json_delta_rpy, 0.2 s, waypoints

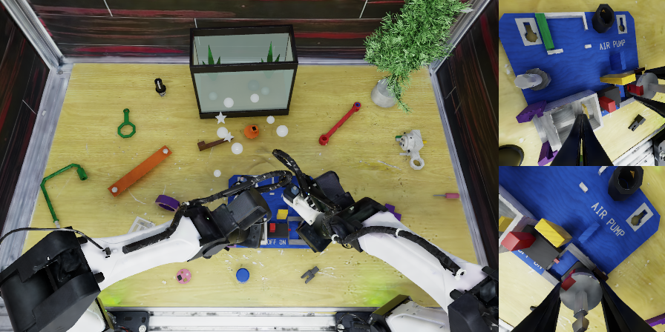R 218 -160 38, 19 19 -96, 71 -70 0, 52. L 214 -21 48, 26 -37 -89, -26 -92 30, 0. Camera 4 -5 857, 42 -1 -91, 0 -100 1

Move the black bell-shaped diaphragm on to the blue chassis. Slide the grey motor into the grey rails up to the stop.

{"right": {"position": {"x": 0.1, "y": 13.1, "z": 0.0}, "rotation": {"roll": 0.4, "pitch": 0.5, "yaw": -0.8}, "grip": 0.53}, "left": {"position": {"x": -11.4, "y": 14.5, "z": -23.4}, "rotation": {"roll": 3.6, "pitch": 3.3, "yaw": 0.1}}}
